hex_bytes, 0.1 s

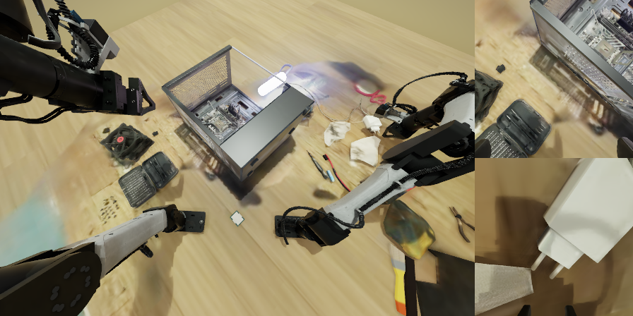R 649 515 304, 17 97 16, 76 -23 61, 26. L -254 245 227, 4 88 47, 100 -1 -7, 94. Camera 561, -2 94 35, 100 2 0

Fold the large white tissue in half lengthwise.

7FE8048017FC7F87FEB8D800800800800800800000
